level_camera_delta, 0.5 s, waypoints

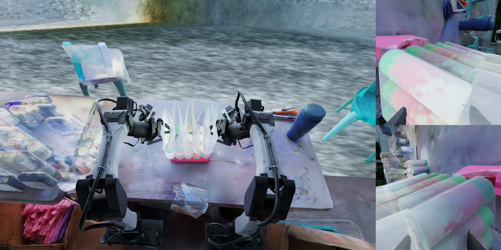R 94 698 419, -80 57 21, 57 82 -3, 55. L -78 691 417, 82 55 17, 56 -83 2, 61. Camera 947, 1 83 55, 100 -1 0

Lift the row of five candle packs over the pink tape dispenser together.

R455471395504492520498 L523474401503507478497
